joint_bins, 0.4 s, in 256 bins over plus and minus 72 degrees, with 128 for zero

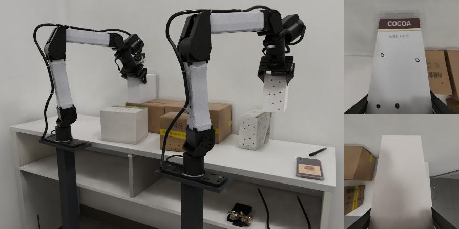R joints -35 85 89 -63 -26 -36, 331 -451 276, 64 9 -76, 15 -99 1, 66. L joints -23 84 79 -49 -20 -22, 371 213 242, 66 9 -74, 11 -99 -3, 68. Camera -722 -716 370, 81 54 -20, 56 -83 0

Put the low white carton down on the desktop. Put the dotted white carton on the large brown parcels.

133 136 100 169 137 142 165 128 129 132 127 127 128 168
